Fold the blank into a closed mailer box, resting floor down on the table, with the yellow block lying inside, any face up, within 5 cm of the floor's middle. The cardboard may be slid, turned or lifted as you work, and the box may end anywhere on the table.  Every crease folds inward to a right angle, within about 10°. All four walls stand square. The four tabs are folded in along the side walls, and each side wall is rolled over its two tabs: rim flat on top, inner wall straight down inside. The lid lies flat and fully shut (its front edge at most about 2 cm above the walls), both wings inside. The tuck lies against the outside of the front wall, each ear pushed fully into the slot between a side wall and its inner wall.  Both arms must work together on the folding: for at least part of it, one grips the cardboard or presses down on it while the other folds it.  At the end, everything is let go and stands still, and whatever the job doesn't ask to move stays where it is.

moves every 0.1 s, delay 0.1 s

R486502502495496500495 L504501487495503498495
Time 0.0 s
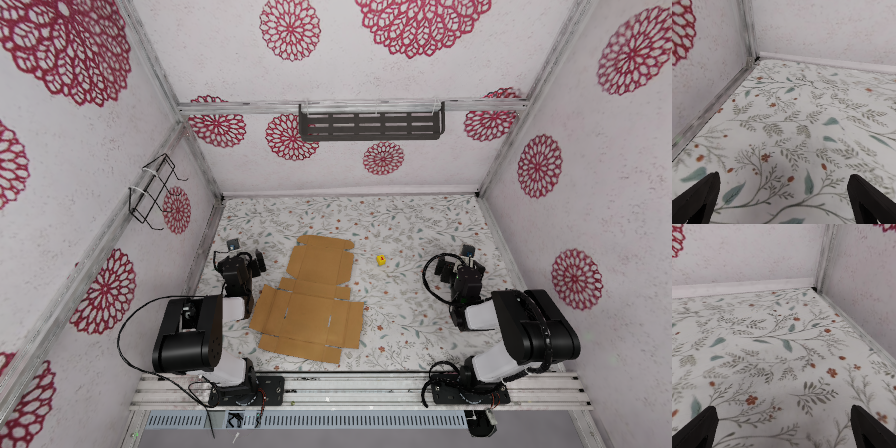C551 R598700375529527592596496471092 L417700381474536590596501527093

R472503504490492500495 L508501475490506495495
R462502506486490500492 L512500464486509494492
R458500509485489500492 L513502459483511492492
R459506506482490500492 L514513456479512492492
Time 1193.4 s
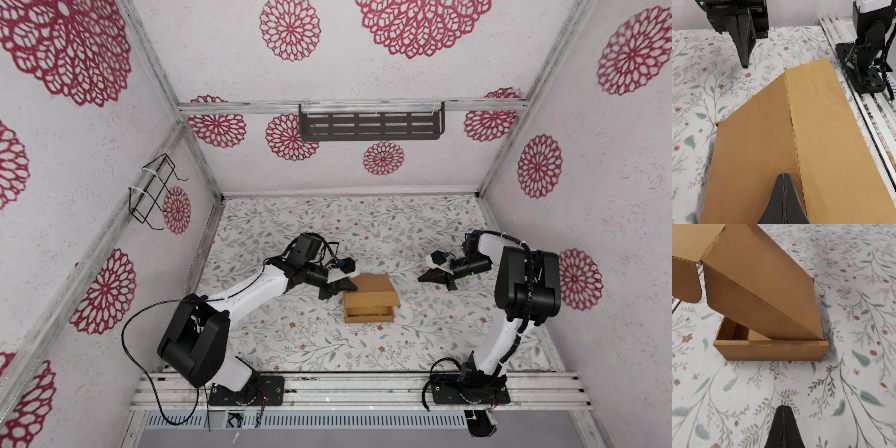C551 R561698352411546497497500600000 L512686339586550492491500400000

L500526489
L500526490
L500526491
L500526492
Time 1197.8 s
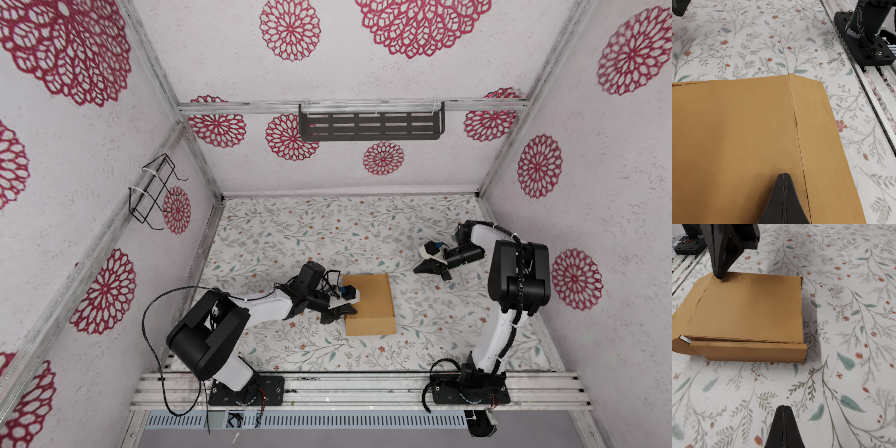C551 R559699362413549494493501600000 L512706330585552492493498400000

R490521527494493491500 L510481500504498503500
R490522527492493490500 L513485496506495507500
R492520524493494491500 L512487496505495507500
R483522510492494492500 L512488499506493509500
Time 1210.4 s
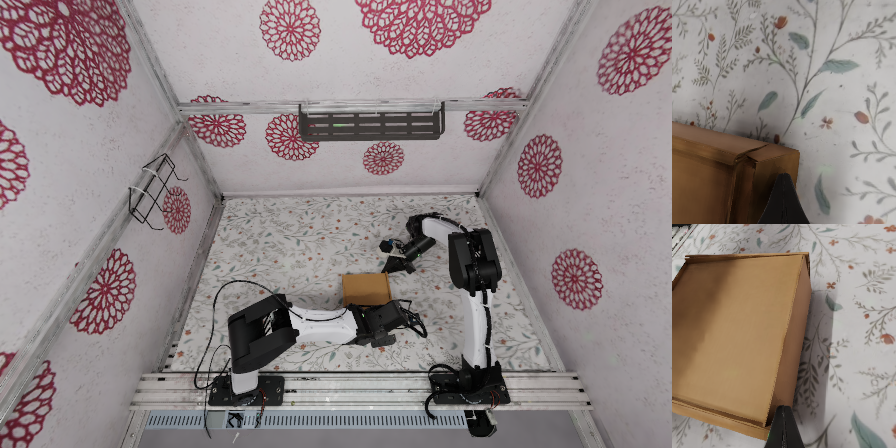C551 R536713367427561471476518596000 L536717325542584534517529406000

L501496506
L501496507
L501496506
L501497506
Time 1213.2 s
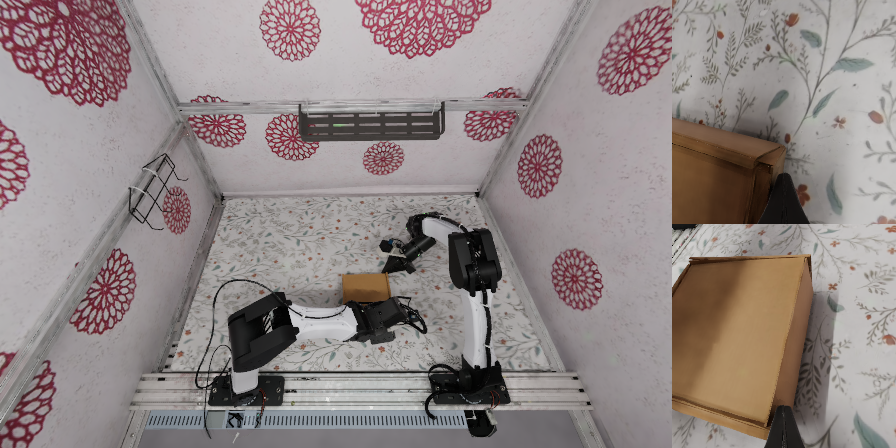C551 R536712366427561470477519595000 L536717327541585535517530406000

R500501509508508500500 L500494489488507498500
R499499512511509500500 L501491489486509498500
R499499514510507501500 L502488491486509498500
R499500513508505501500 L502487491486509497500
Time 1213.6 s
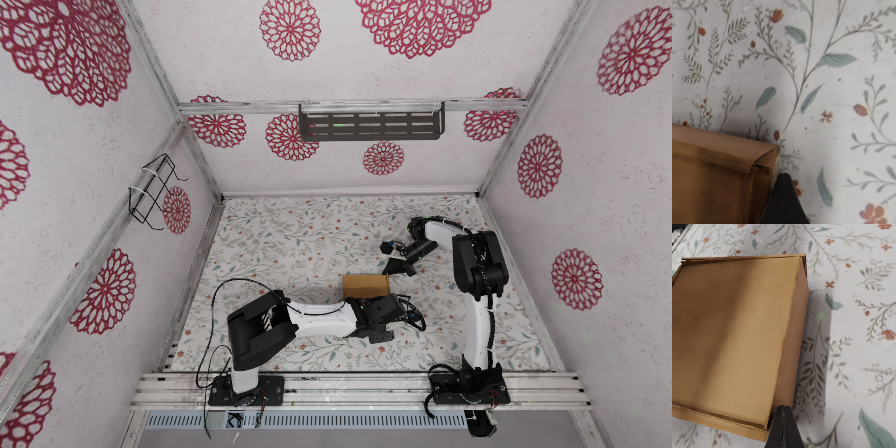C551 R536712365426563476483517597000 L535717325542588525513521403000

R499501512506503501500 L502489493489507498500
R499502509505502501500 L502493493492506498500
R499501508505501501500 L502495494495504498500
R499500508505501501500 L502497496497503499500
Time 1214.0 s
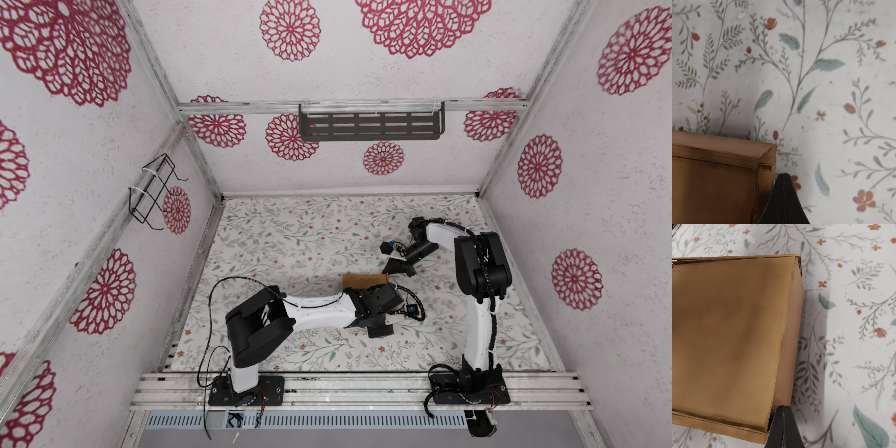C551 R536713366425563479485515598000 L535715325543589516509513401000

R499499508505501501500 L502497496497503499500
R499499508505501501500 L502497496498502499500
R499499508505501501500 L501498496498502499500
R499499508504500501500 L501498496
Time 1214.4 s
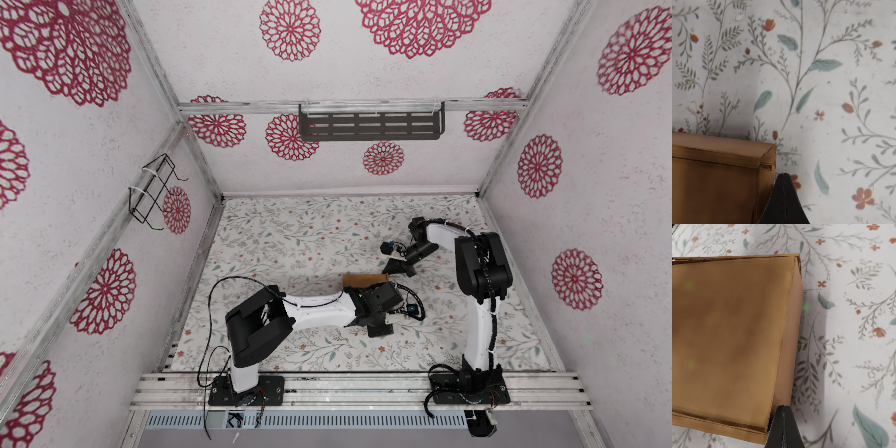C551 R536713366425563480486514598000 L535715325543589515508512401000

R499499508504500501500 L501498496
R499499508504500501500 L501498496
R499499508504500501500 L501498496
R499499508504500501500 L501498496
R499499508504500501500 L501498497
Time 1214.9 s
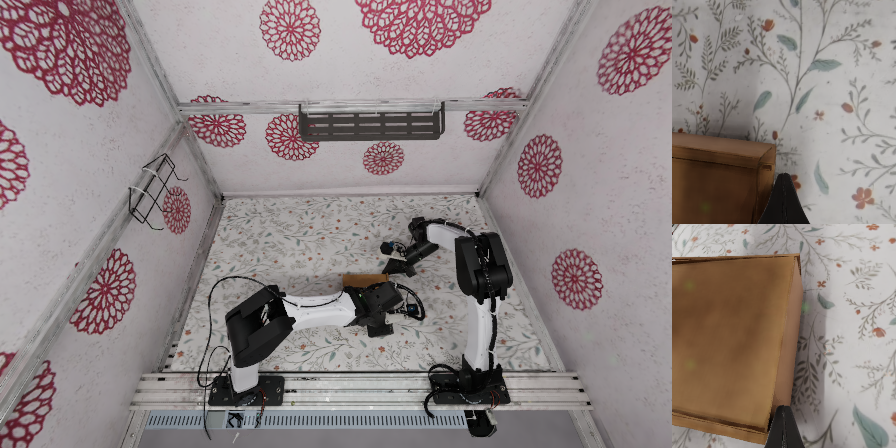C551 R536713366425563480486514598000 L535715325544589514508512401000

R499499508504500501500 L501499497
R499499508504500501500 L501499497
R499499508504500501500 L501499497
R500499507503500501500 L501499497
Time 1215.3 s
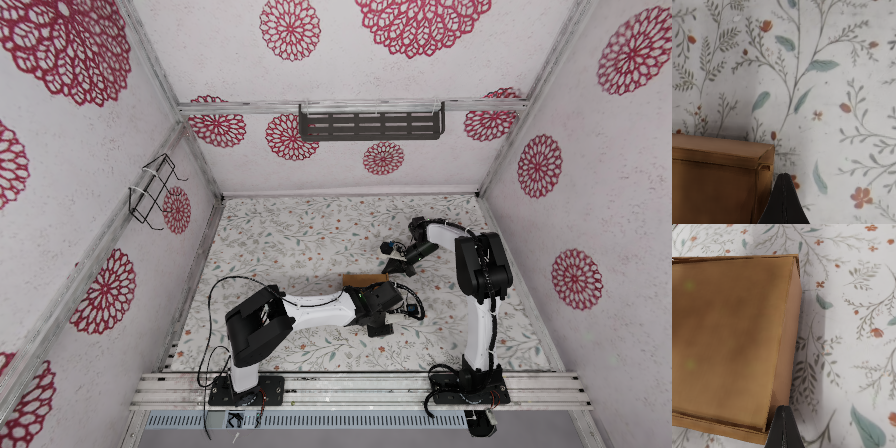C551 R536713366425563481486513598000 L536715325544589513507511401000

R500500504 L501499498
R500501503 L501499498
R500501502 L501499498
R501501502 L501499498
L501499498
L501499498
hold
R501501502
hold
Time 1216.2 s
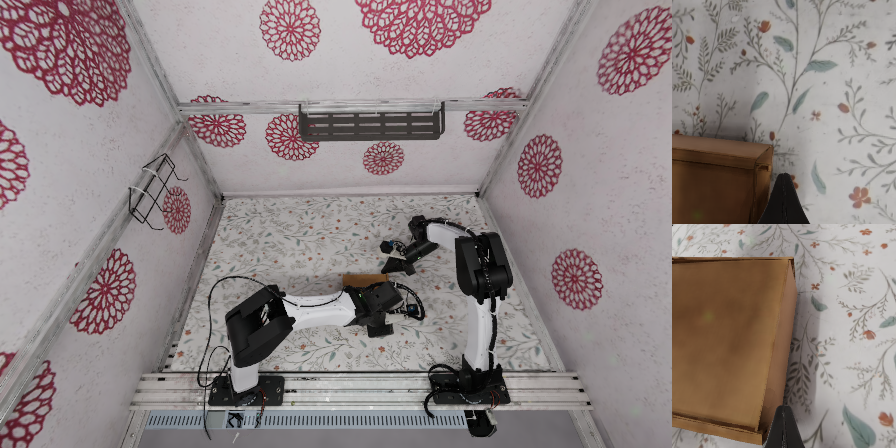C551 R536712367425563482486511598000 L536715325544589513507511401000

hold
hold
hold
R499502499 L500499501
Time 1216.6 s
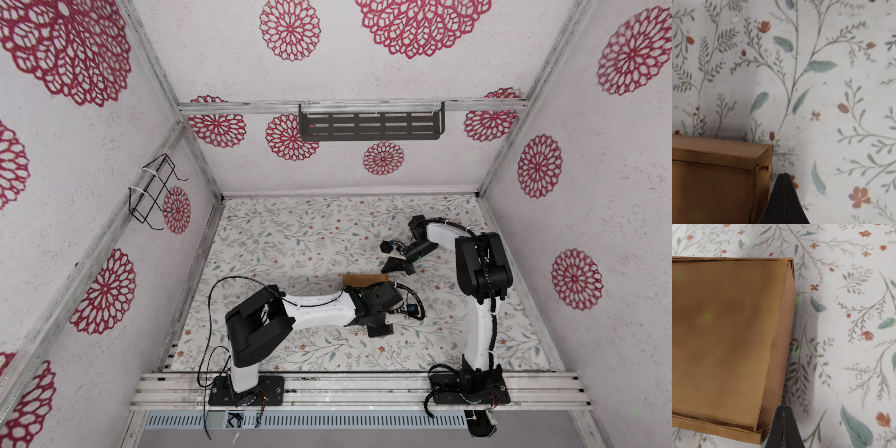C551 R536712368425563482485511598000 L536714325544589513507511401000

R499502498 L500499503
R500502497 L500500504
R500502496 L500501504
R501503495 L499502504
R501503494 L498503505
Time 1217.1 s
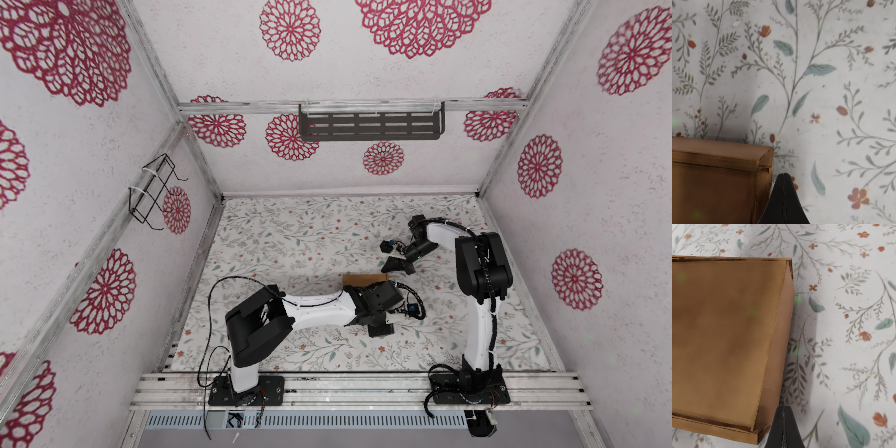C551 R536712368425563483485510598000 L536714325545589512507511401000

R501503494 L498503505
R501502493 L498504506
R501502494 L498504506
R501502493 L498505505
R501501493 L498505505
R501501493 L499505505
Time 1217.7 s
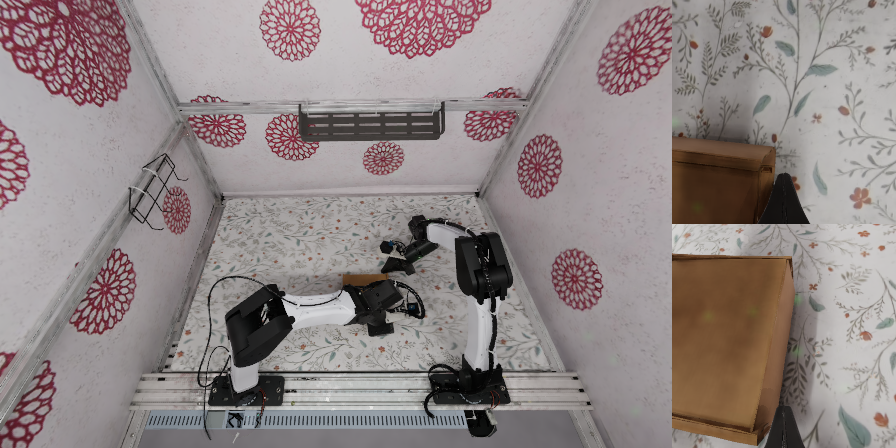C551 R536713368425563483485509598000 L536714325545588512506511401000

R501501494 L498506506
R500500494 L498506506
R500500494 L498507506
R501500494 L498507506
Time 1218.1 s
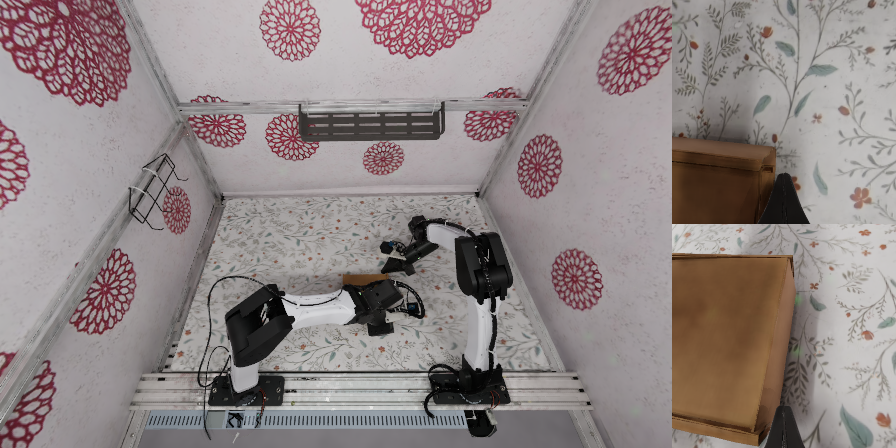C551 R536713368425563483485510598000 L536714325545588512506510401000

R501500494 L498507506
R501500494 L498507506
R501500494 L499507506
R501500494 L499506506
R501500494 L500503505
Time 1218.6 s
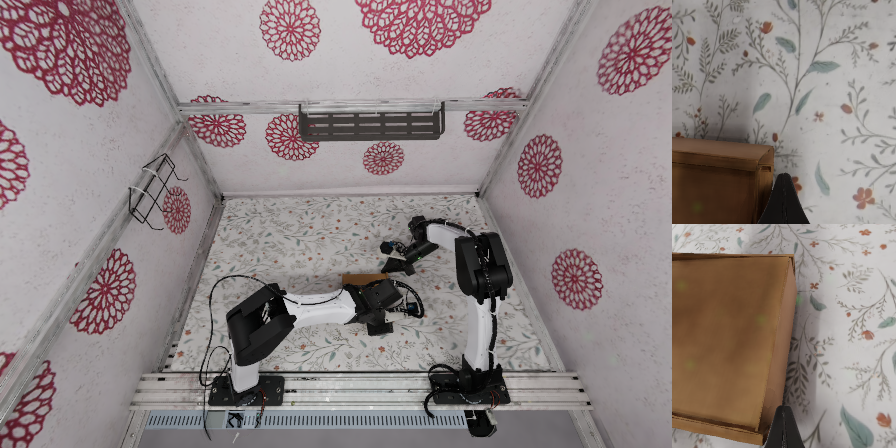C551 R536713368425563482485510598000 L536715326544589511506510401000

R500499496 L501500504
R500497498 L501500504
R500496498 L501500504
R500496498 L501500504
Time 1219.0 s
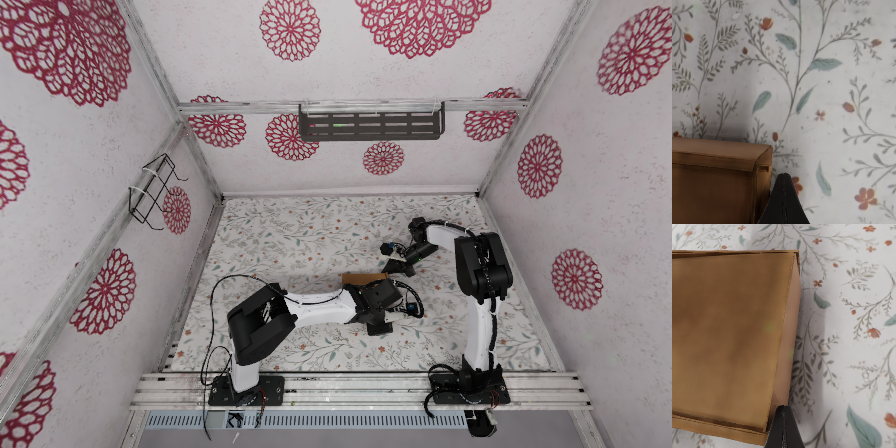C551 R536714367425563482485510598000 L536715326544589511506509401000

R500496498 L501500504
R500497498 L501500504
R500496498 L501500504
R500497498 L501500503
R500498498 L501500503
R500498498 L500500502
R500498498 L500499502
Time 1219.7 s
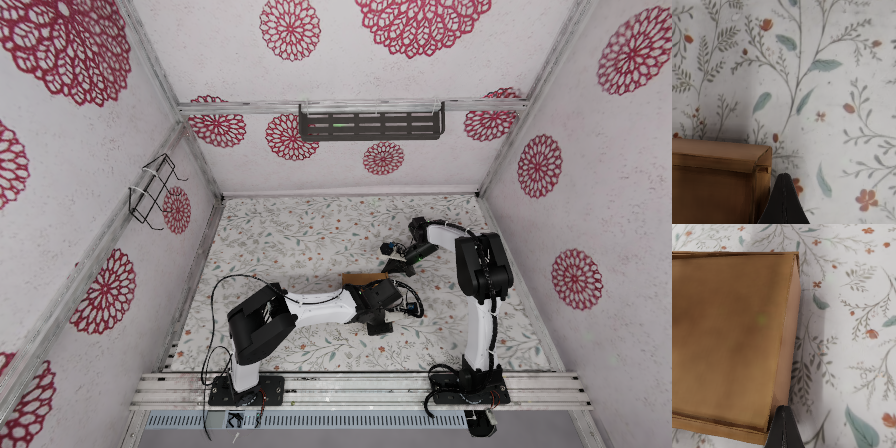C551 R536713367425563483485510598000 L536716326544589511506509401000

R500498498 L500499502
R500498498 L500500502
R500498498 L500499502
R500498498 L500500502
R500498498 L500500502
R500498498 L500499502
R500499498 L500499502
R500499498 L500500502
R501500498
R501500498
R500500498 L500500502
R500500497 L500500502
R500500497 L500500503
R500500498 L500500503
R500500498 L500500503
R500500498 L501500504
R500500498 L501500504
R500500498 L500500503
